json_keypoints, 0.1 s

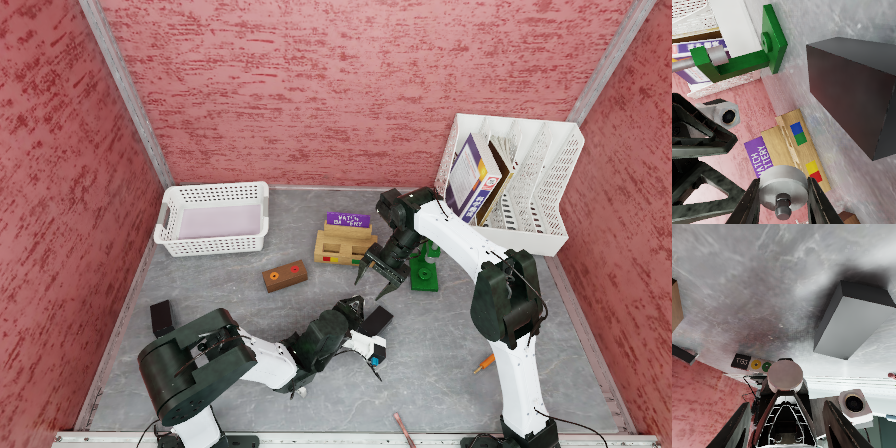R 318 -22 125, -34 47 -81, -56 -80 -23, 56. L 292 8 90, 80 -49 -34, -16 38 -91, 33. Camera -128 71 884, 64 -2 -77, 0 -100 2
{"right": {"points": [358.1, -78.1, 222.5, 338.9, 8.7, 133.4, 296.3, -51.7, 116.1]}, "left": {"points": [195.1, 65.8, 131.2, 287.3, 17.7, 65.7, 295.7, -2.5, 114.0]}}

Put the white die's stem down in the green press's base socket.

{"right": {"points": [360.4, -69.1, 210.2, 342.2, 18.7, 121.9, 299.0, -41.2, 103.9]}, "left": {"points": [196.0, 64.6, 133.4, 291.0, 9.6, 83.8, 294.1, 2.1, 102.1]}}
